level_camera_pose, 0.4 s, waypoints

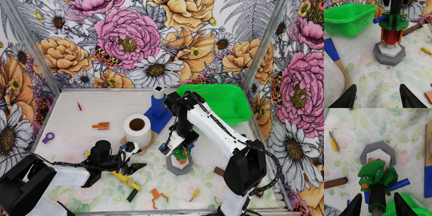R 82 703 406, -1 100 -2, -67 1 74, 49. L -87 787 388, 88 34 33, 35 0 -94, 65. Camera 876, 0 76 65, 100 0 0
R521676352499600498433501574049 L478697347588534533535500406065

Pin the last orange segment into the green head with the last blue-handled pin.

R521675352498600498433500574050 L472701341584547525537483409074
